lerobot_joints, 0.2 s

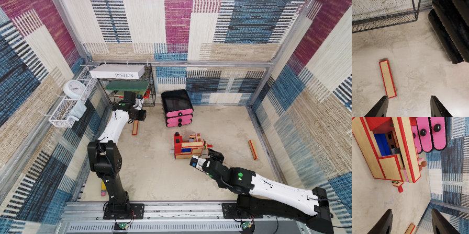R joints 65 56 44 -36 46 -37, 220 -129 193, 84 11 -53, 54 -18 82, 53. L joints -3 109 102 -49 5 8, 491 259 182, 53 -13 -84, -23 -97 0, 53. Camera -105 47 911, 63 -1 -78, -1 -100 1
{"right_j1.pos": 65.4, "right_j2.pos": 56.0, "right_j3.pos": 43.8, "right_j4.pos": -36.2, "right_j5.pos": 46.3, "right_j6.pos": -36.5, "right_grip.pos": 59, "left_j1.pos": -3.4, "left_j2.pos": 108.8, "left_j3.pos": 101.7, "left_j4.pos": -49.4, "left_j5.pos": 5.1, "left_j6.pos": 8.4, "left_grip.pos": 59}

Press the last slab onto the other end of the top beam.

{"right_j1.pos": 65.4, "right_j2.pos": 56.0, "right_j3.pos": 43.8, "right_j4.pos": -36.2, "right_j5.pos": 46.3, "right_j6.pos": -36.5, "right_grip.pos": 60, "left_j1.pos": 0.7, "left_j2.pos": 108.6, "left_j3.pos": 84.4, "left_j4.pos": -27.6, "left_j5.pos": 0.4, "left_j6.pos": 1.9, "left_grip.pos": 60}
